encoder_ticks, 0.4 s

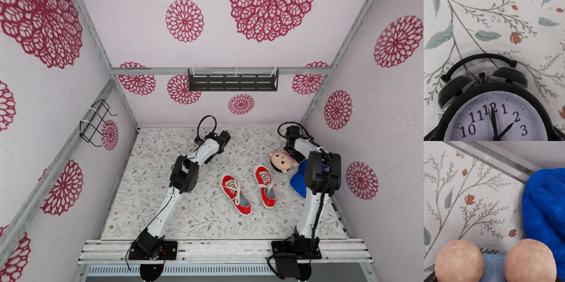R joints -7 124 91 -36 28 49, 472 -441 57, 27 -51 -82, -88 -48 1, 74. L joints -33 151 135 -66 -34 -87, 497 97 29, 40 42 -82, 81 -58 10, 83. Camera -122 57 890, 64 0 -77, 0 -100 0
1966,3456,3080,1639,2367,2604,74,1676,3770,3582,1293,1660,1060,83

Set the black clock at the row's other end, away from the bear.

1969,3372,3071,1631,2377,2603,34,1673,3690,3545,1311,1648,1060,42
